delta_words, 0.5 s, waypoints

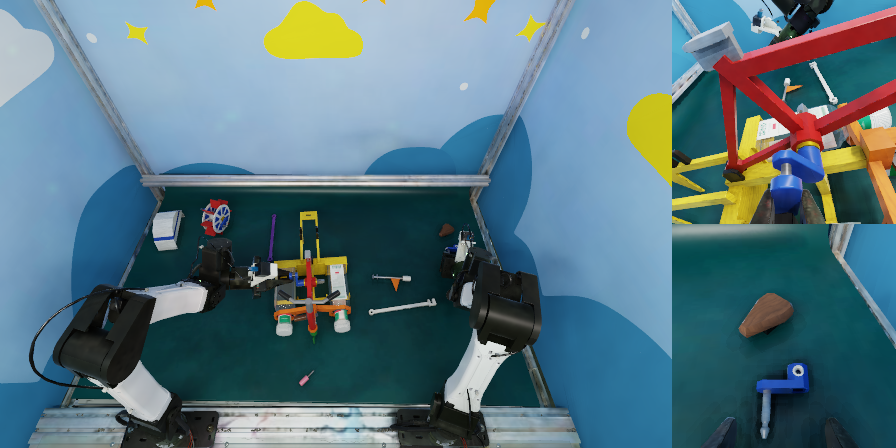R 374 843 550, 13 50 86, 99 -1 -15, 54. L -123 745 419, 95 26 17, 8 33 -94, 15. Camera 871, 0 78 63, 100 0 0

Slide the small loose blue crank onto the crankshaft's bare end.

R down 8 away 16 tipaway 0 open 1 L left 2 away 1 tipaway 0 close 15
